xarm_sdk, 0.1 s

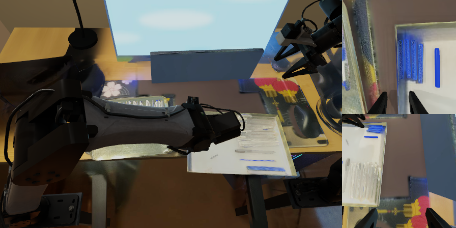R 329 -298 176, 1 54 -84, 100 -3 -1, 68. L 181 -14 23, 42 -4 -90, -13 -99 -1, 33. Camera -70 77 595, 51 -7 -86, -7 -100 4
right.set_servo_cartesian([328.6, -297.9, 175.9, -179.3, -32.5, 87.9])
right.set_gripper_position(631)
left.set_servo_cartesian([181.1, -13.7, 23.1, -179.1, -25.2, -7.6])
left.set_gripper_position(305)

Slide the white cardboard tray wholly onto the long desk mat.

right.set_servo_cartesian([328.8, -298.1, 176.1, -179.3, -32.5, 87.9])
right.set_gripper_position(635)
left.set_servo_cartesian([183.7, -19.2, 15.9, -178.7, -25.4, -7.2])
left.set_gripper_position(296)
